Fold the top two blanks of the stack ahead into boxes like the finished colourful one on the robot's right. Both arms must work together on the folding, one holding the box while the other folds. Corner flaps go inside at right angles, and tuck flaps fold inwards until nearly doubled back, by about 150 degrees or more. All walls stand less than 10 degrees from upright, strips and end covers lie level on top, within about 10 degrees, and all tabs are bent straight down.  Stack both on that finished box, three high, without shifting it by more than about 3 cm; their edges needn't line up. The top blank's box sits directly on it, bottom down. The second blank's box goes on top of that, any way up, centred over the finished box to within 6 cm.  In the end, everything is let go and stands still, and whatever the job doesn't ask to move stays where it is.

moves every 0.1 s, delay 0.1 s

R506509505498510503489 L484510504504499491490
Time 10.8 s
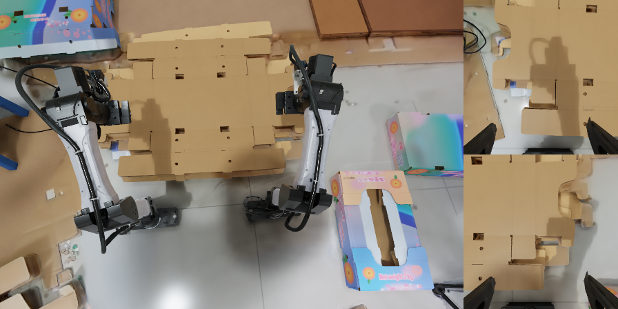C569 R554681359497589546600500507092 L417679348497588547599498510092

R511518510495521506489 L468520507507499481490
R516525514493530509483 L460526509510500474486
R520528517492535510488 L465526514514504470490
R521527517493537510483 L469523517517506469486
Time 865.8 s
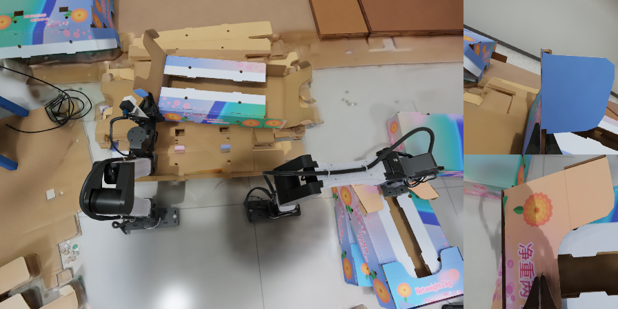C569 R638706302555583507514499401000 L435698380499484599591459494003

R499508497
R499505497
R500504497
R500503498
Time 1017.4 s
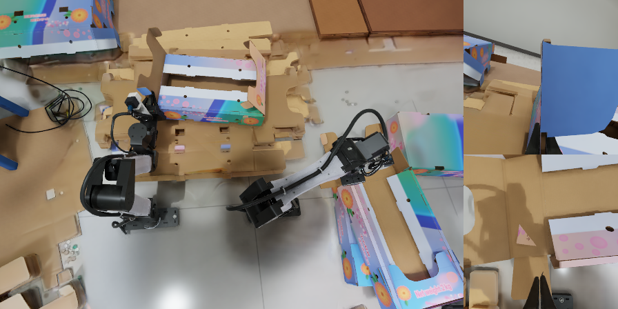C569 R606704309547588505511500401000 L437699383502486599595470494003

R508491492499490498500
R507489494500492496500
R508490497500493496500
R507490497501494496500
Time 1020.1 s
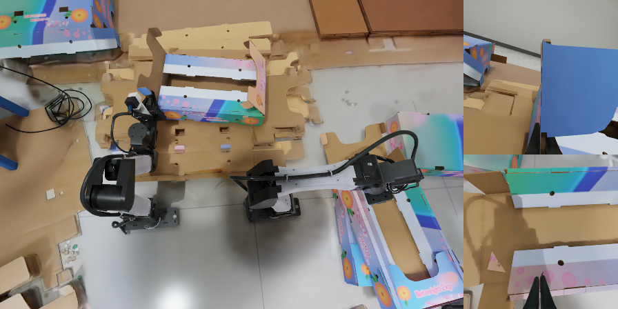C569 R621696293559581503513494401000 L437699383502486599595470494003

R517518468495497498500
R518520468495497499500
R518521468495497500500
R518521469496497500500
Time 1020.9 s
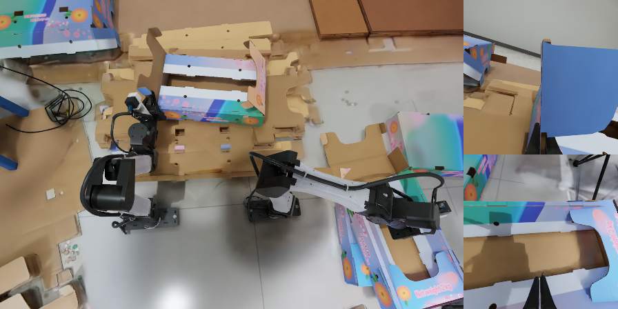C569 R637696267573568492507480402000 L437699383502486599595470494003

R517533470500497503500
R517535471501497504500
R518537473502497504500
R519533474502497503500
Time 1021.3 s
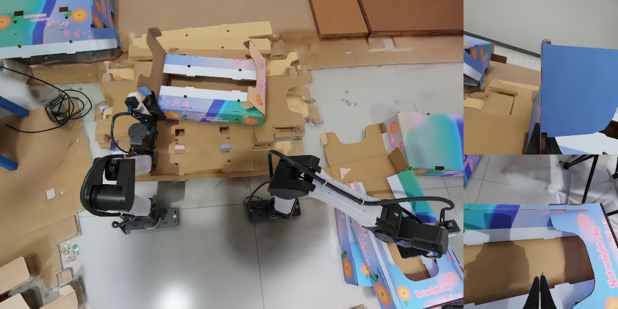C569 R644701255575566490507477403000 L437699383502486599595470494003

R520531474502497503500
R525530480502497503500
R529531486502498502500
R530533491
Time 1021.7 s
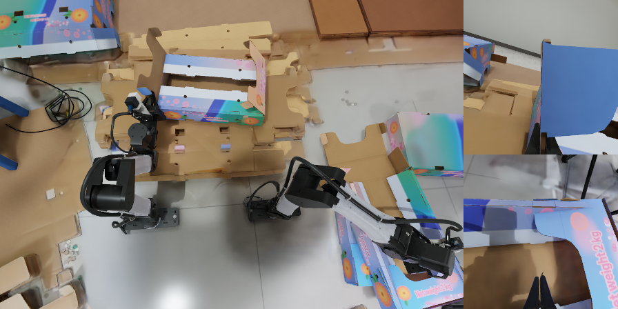C569 R651710246574567491508478403000 L437699383502486599595470494003

R524531495502499502500
R519527498
R518523501
R519522502
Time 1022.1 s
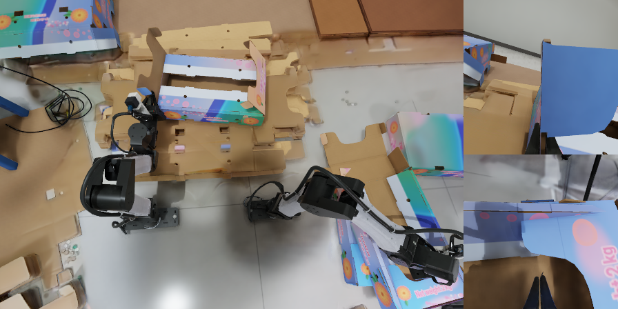C569 R659717243574567491508478403000 L437699383502486599595470494003

R516515503502500502500
R513508504502501503500
R509501505506501503500
R504500505510501504500
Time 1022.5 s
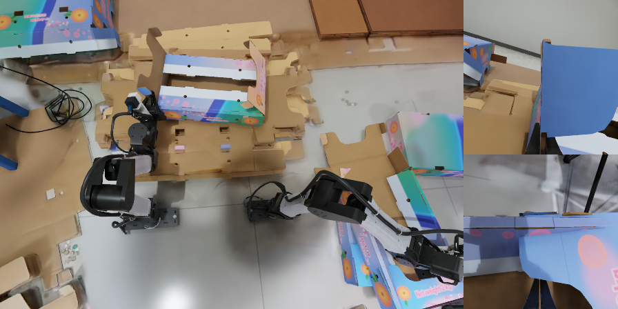C569 R664718243575566492510478403000 L437700383502486599595470494003

R502502506513501505500
R502501506515500504500
R502500507516499503500
R502500506517499503500
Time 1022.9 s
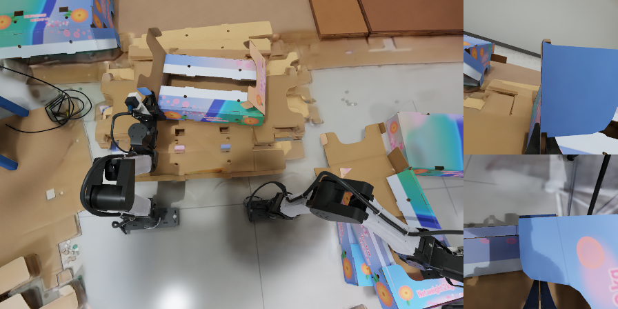C569 R664715244572570498510487401000 L437700383502486599595470494003

R502500506517499503500
R502500506516499503500
R502501506515499503500
R503502506514499503500
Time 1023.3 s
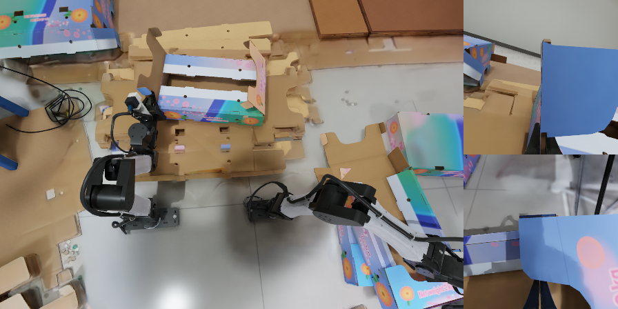C569 R664711245570571507510500400000 L437700383502486599595470494003

R503506506511500502500
R502508505508500501500
R499514504502500501500
R497519503497500500500
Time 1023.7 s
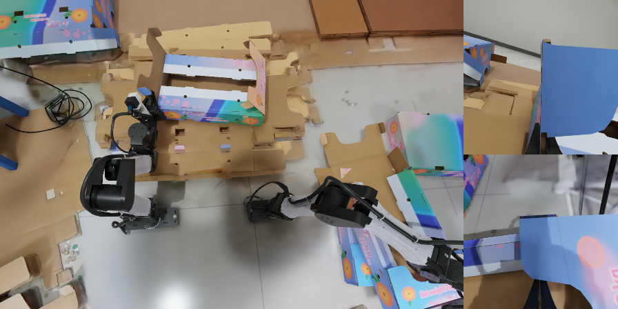C569 R664709245570570511510506401000 L437700383502486599595470494003

R493524503493500501500
R487525502491501502500
R474501502492500502500
R462480503495500502500
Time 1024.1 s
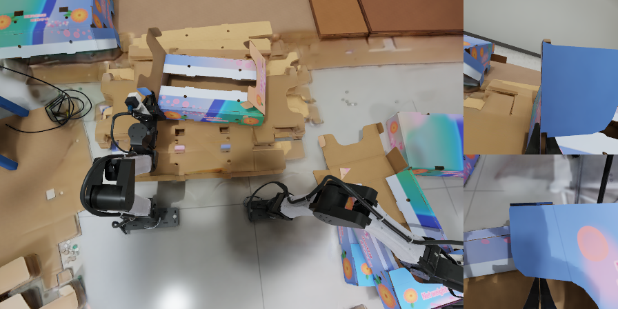C569 R663715244572569506509499400000 L437700383502486599595470494003

R457467511497502501514
R456466517497504499506
R465482529498507500500
R474497536499510501500
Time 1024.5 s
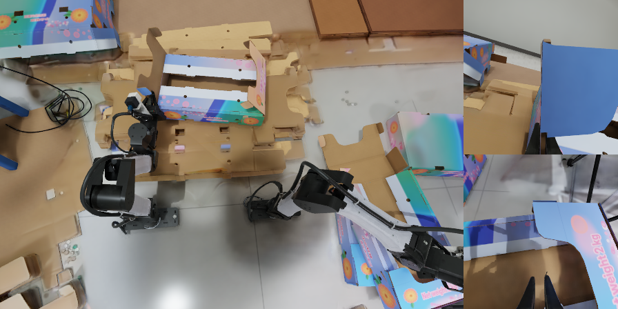C569 R652701247574567501507493401005 L437700383502486599595470494003

R482509535501511503505
R486511534501514503507
R486511533500516502506
R486510531500516501500
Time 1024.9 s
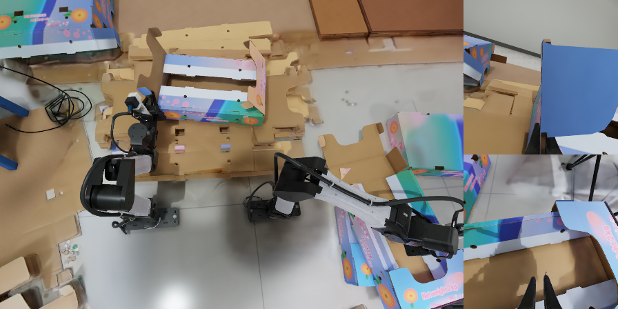C569 R647698261575565494501490401007 L437700383502486599595470494003

R485508529499518501500
R486509529499519501500
R487509525498518501500
R485510524498519501507
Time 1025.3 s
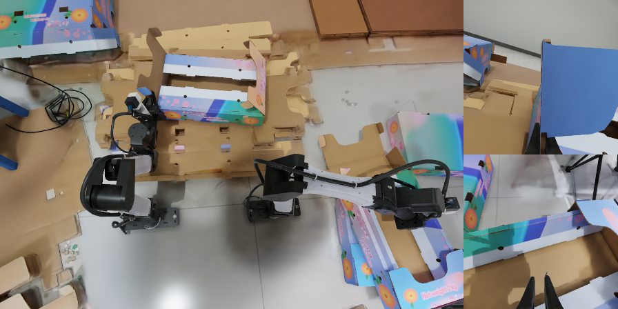C569 R644696276576563486492488401008 L437700383502487599595470494003

R484509525497520501507
R484510523497520501500
R486510521497521499506
R488509522496523498506
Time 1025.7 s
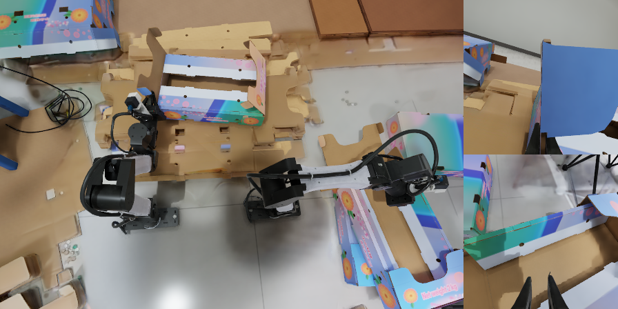C569 R641696289575562477482485403016 L437700383502487599595470494003

R491510521496521498500
R497511522495522496509
R500510523494523494508
R502509522495522493500
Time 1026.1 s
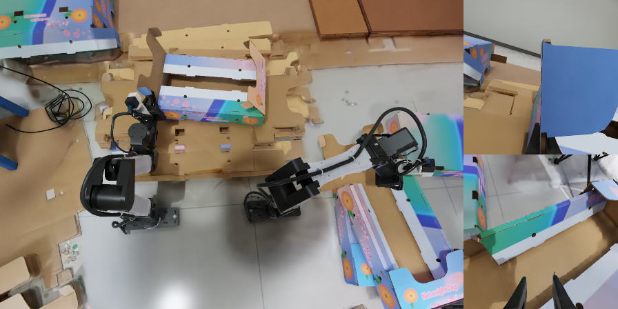C569 R639699300570562464469481407026 L437700383502487599595470494003

R504511522495523491510
R505511524495523490510
R506511525495521489505
R510515524495521487508
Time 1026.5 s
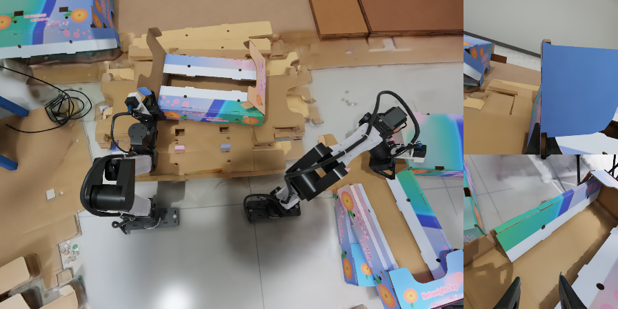C569 R639704311563559449455474415037 L437700383502487599595470494003

R512516522496520486507
R513517521496519486500
R509511514498514487500
R511511507498511487500
